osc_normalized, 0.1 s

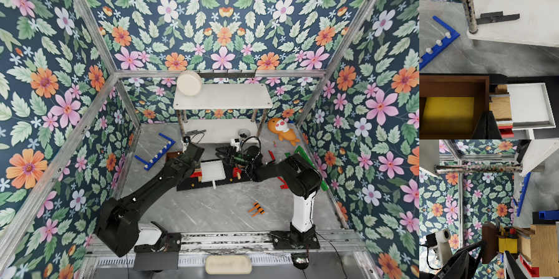R 383 29 173, 37 93 0, 0 0 -100, 39. L 337 169 189, 70 4 -71, 8 -100 2, 4. Camera -125 84 908, 63 -1 -78, -2 -100 0

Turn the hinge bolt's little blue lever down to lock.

[0.000, 0.000, 0.000, 0.000, 0.000, 0.000, 0.15, 0.000, 0.000, 0.000, -0.001, -0.003, -0.004, 1.00]
